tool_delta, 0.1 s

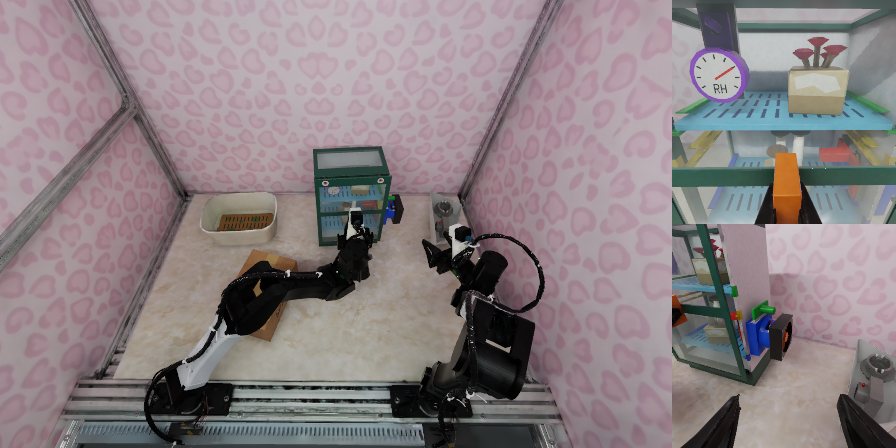R 294 691 522, -40 9 91, 91 1 41, 71. L 51 683 594, -7 -4 100, 100 -1 7, 14. Camera 880, 0 77 64, 100 0 0

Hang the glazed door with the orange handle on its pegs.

R500500500500500500501 L493497510501499501486
